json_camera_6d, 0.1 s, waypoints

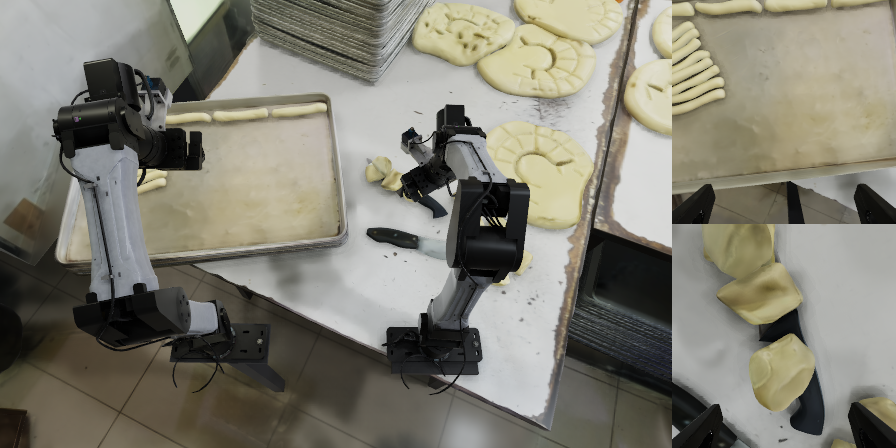R 208 -92 987, -13 24 96, 86 -46 23, 85. L -295 -124 752, 2 -1 100, 100 0 -2, 94. Camera 925, -1 -46 -89
{"right": {"position": [0.208, -0.092, 0.987], "rotation": [-0.500, -0.854, 0.147, 0.857, -0.462, 0.227], "gripper": 0.085}, "left": {"position": [-0.295, -0.124, 0.752], "rotation": [-0.004, -1.000, -0.012, 1.000, -0.004, -0.024], "gripper": 0.094}}

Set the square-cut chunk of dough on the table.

{"right": {"position": [0.205, -0.091, 1.004], "rotation": [-0.497, -0.856, 0.147, 0.860, -0.461, 0.220], "gripper": 0.086}, "left": {"position": [-0.295, -0.124, 0.752], "rotation": [-0.004, -1.000, -0.012, 1.000, -0.004, -0.024], "gripper": 0.095}}
